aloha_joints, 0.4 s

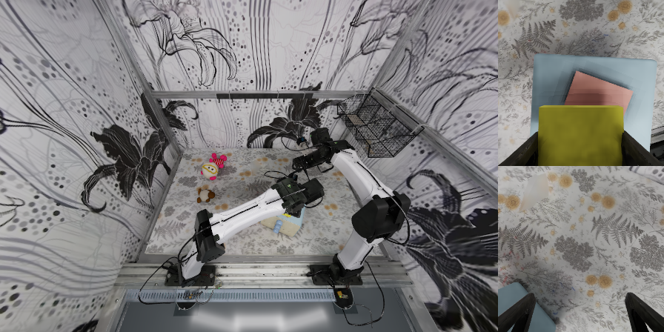R joints 10 106 104 -61 -7 -11, 439 -207 216, 44 19 -88, 39 -92 0, 91. L joints -66 118 125 -81 -17 -44, 221 -83 217, 40 -9 -91, -34 -94 -5, 75. Camera -55 59 799, 64 0 -77, -1 -100 0
[-1.153, 2.066, 2.179, -1.419, -0.298, -0.762, 0.81, 0.175, 1.848, 1.812, -1.056, -0.114, -0.190, 0.99]

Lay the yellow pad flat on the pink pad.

[-1.160, 2.033, 2.071, -1.252, -0.335, -0.768, 0.68, 0.175, 1.848, 1.812, -1.056, -0.114, -0.190, 1.00]
